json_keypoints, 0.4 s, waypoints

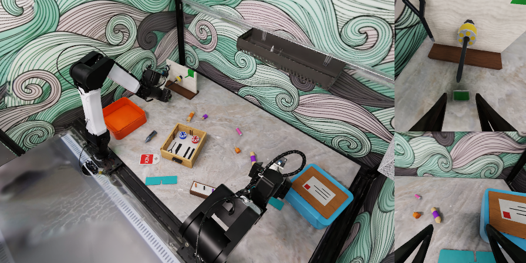R 381 -288 114, 91 13 -39, 13 -99 -4, 95. L 437 384 50, 71 20 -67, 27 -96 0, 53. Camera -96 -360 821, 46 44 -77, 69 -72 0
{"right": {"points": [271.5, -304.3, 160.5, 373.6, -231.6, 116.1, 388.3, -345.1, 111.8]}, "left": {"points": [351.6, 359.9, 130.9, 446.8, 348.6, 50.0, 427.1, 419.0, 50.1]}}

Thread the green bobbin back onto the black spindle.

{"right": {"points": [271.5, -304.3, 160.6, 373.6, -231.5, 116.3, 388.4, -345.1, 112.0]}, "left": {"points": [350.3, 361.0, 101.6, 446.3, 348.3, 21.5, 427.0, 420.0, 21.5]}}
